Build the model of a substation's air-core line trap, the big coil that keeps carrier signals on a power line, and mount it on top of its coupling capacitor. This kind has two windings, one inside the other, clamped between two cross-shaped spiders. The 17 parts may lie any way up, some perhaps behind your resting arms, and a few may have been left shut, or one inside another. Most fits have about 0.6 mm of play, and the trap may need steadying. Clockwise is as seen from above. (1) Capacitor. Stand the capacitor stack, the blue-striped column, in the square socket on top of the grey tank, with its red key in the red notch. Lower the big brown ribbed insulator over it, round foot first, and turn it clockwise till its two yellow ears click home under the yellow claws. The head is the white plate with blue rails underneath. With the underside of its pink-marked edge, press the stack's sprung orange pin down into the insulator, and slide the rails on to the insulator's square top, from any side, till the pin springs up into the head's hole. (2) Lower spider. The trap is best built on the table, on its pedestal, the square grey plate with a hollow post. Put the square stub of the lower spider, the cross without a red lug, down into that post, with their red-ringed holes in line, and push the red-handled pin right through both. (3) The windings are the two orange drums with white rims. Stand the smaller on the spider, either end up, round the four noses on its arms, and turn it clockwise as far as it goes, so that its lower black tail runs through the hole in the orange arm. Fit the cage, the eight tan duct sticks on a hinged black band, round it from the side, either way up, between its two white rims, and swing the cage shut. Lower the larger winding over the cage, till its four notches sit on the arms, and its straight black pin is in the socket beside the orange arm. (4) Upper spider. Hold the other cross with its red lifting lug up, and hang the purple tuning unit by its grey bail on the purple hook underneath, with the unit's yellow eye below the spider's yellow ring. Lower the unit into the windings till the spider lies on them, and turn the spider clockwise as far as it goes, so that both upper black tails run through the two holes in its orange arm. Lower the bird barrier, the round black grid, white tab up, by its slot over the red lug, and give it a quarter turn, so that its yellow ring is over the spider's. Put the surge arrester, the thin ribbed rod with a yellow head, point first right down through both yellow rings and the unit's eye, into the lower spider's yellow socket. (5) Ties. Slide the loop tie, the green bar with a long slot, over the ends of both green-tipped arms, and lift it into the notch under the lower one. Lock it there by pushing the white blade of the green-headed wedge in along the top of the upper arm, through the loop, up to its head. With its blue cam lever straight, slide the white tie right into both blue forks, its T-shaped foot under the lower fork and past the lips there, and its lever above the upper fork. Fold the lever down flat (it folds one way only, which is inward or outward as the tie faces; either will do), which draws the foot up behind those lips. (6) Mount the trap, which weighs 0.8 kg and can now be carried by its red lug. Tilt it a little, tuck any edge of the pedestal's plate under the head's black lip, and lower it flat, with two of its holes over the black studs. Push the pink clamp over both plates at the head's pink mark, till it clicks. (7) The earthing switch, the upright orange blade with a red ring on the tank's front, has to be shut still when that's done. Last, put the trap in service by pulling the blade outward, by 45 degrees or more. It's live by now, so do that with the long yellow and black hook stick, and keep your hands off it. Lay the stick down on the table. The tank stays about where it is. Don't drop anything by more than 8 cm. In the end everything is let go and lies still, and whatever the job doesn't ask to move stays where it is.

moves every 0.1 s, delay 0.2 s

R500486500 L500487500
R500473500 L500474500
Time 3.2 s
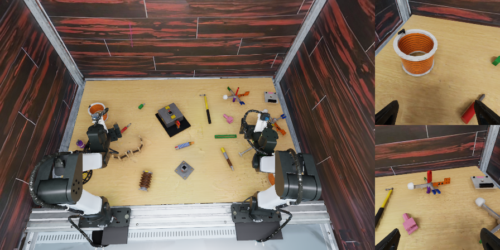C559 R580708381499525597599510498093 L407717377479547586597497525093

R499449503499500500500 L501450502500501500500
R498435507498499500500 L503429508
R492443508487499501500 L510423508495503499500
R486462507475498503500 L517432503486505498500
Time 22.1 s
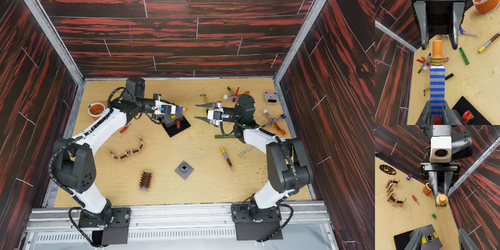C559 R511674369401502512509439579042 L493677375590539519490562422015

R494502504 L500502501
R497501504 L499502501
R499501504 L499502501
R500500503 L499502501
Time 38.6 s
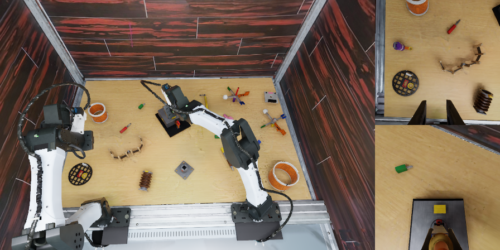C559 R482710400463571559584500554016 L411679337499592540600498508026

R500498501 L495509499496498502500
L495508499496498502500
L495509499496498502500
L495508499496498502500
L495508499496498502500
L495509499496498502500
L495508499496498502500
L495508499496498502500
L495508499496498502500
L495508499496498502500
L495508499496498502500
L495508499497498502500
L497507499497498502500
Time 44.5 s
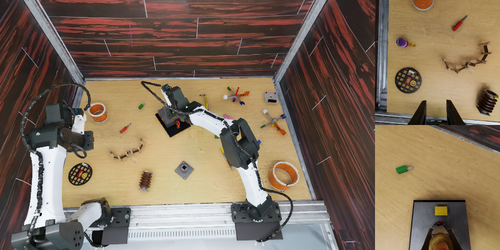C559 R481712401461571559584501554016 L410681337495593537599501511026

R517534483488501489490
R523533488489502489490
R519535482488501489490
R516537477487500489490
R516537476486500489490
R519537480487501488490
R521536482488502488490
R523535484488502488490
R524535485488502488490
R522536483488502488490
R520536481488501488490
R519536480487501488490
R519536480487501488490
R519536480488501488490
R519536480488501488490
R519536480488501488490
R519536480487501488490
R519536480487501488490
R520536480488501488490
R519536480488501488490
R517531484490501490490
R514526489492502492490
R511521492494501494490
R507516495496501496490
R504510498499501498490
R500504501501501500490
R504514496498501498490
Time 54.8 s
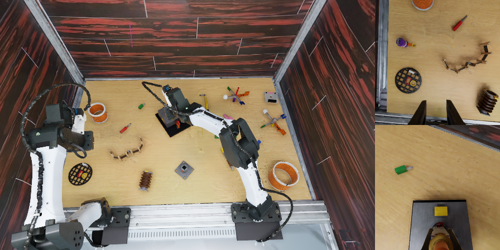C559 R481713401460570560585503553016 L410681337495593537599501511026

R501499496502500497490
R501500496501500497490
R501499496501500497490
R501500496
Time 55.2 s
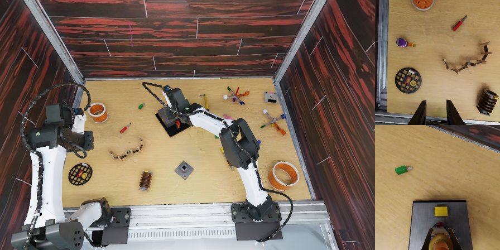C559 R481713401460569560585502553016 L410681337495593537599501511026

R501499496
R501499496
R501499496
R501499496
R501499496
R501500496
R501500496
R501500496
R502500497
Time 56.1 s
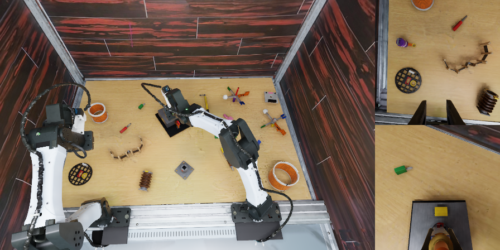C559 R481713401461569561585500553016 L410681337495593537599501511026

R502500497
R501500497
R502500497
R502500497
R502500497
R501500497
R502500497
R501500497
R501500497
R501500497
R502500497
R502500497
R502500497
R501500497
R501500497
R501500497
R502499497
R504498498
R502498497
R500497497499499498490
R500497497
R500496498
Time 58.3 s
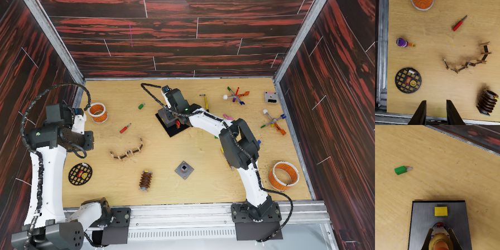C559 R481713401461569562585500553016 L410681337495593537599501511026

R500496499
R500497499
R500497499
R500498499
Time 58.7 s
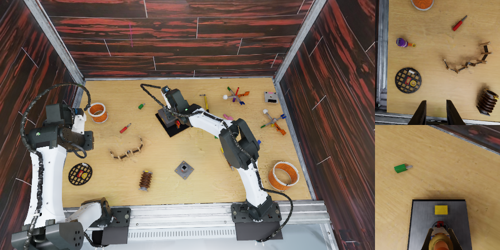C559 R481713400462569561584499554016 L410681337495593537599501511026

R500498499
R500498499
R500498499
R500498499
R500498499
R500498499
R500498499
R499498500
R499498500
R499498500
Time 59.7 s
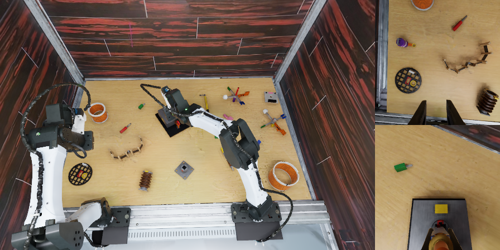C559 R481713400462570561584499554016 L410681337495593537599501511026

R499498501
R499498501
R499498501
R499498501
R499498501
R499498501
R499498501
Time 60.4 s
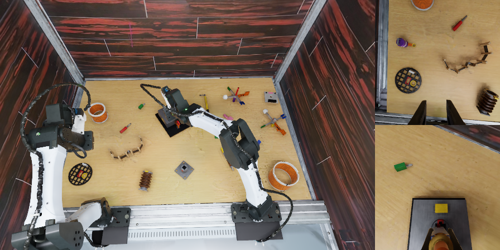C559 R481713400462570561584499554016 L410681337495593537599501511026

R499498501
R499498501
R499498501
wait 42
R501500501501501500490
R503500503
R503500503501501501490
R504501503
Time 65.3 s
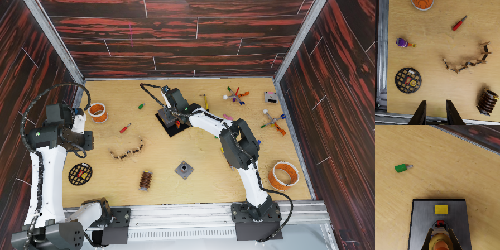C559 R481712400462570561584499554016 L410681337495593537599501511026

R504501502500501501490
R504502501
R503502501500501501490
R504502501
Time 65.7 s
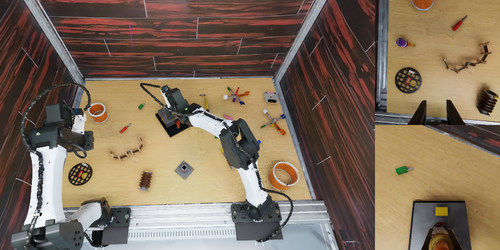C559 R481712400461569562584499554016 L410681337495593537599501511026

R504503501
R504503501
R505504500
R505504500
R505504500
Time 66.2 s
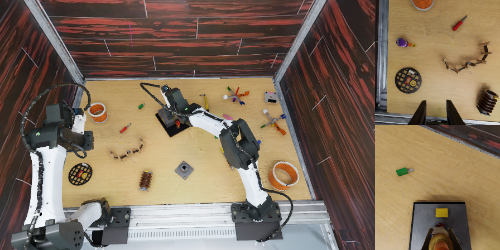C559 R481711401461568562584499554016 L410681337495593537599501511026

R505504500
R505504500
R505504500
R505504500
R504503500
R504502499
R504502500
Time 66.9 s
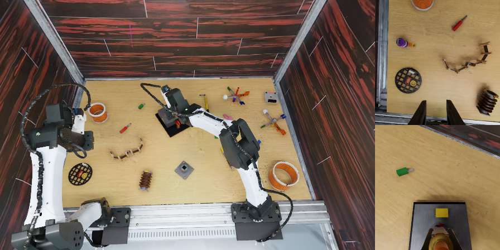C559 R481712401460568562584500554016 L410681337495593537599501511026

R504502500
R504502499
R504503499
R504502499
R504503500
R504503500
R504503500
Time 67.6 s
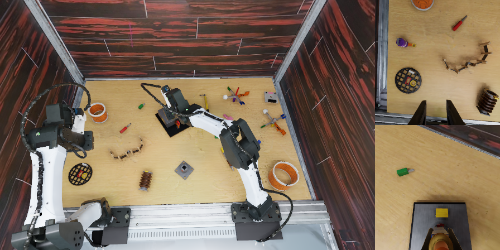C559 R481712401460567562584500554016 L410681337495593537599501511026

R504503500
R503502500
R504503500
R503502499
R503502499
R504503500
R503503500
R503503499
R503502499
R503503499
R504503500
R503503499
R503502499
R503502499
R504503500
R503503499
R503503499
R504502500
R503503499
R503503500
R503502499
R503503499
R503503500
R503503499
R504503500
R503503499
R503503499
R504503499
R503503500
R503503500
R503502499
R503503499
R503503499
R503503499
R504503500
R503503499
R503503499
R503502500
R503503500
R503503499
R503502499
R503503500
R503503500
R503502499
R503503499
R503503499
R505502501
R507501502499502499490
R508501503
R508501503500503498490
R508501503500503498490
R507501502500503498490
R508502502500503498490
R509502503500503497490
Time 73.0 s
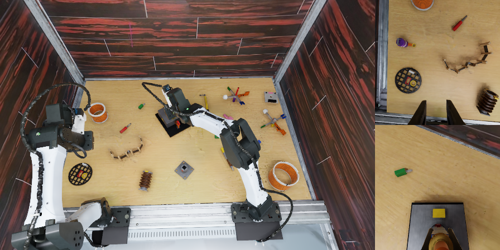C559 R482712402460567562584500554016 L410681337495593537599501511026

R509502503500503497490
R508502502500503497490
R507503502500503498490
R506503501500503498490
R505504501500502498490
R504504500
R503504499
R502505499499501499490
R501504499
R501504498
R501504498
R501504498
R501504498
R501504498
R501504498
R501504498
R501504499
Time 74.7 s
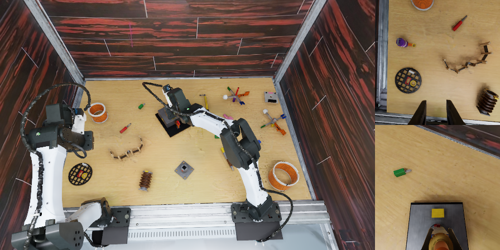C559 R482712402460567563585500553016 L410681337495593537599501511026

R501503499
R501503499
R501503499
R501503499
R502503499
R502503500
R501503499
R501503499
R501503499
R501503499
R501503499
R501503499
R501503499
R501503499
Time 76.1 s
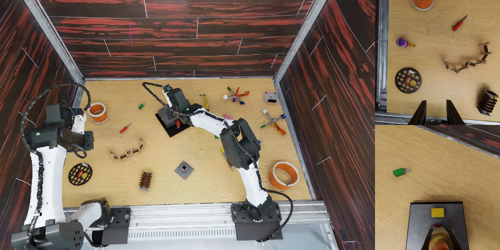C559 R482712402461567563585500553016 L410681337495593537599501511026

R501503499
R501503500
R501503500
R501502500
R498503497499499499490
R495504494499498500490
R495504493
R497504494498498500490
R497501495
R496502494
R497503494
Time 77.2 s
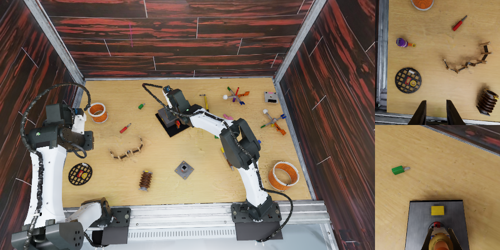C559 R482713401462568563585500552016 L410681337495593537599501511026

R496503494
R497503495498498500490
R497503495
R497503497
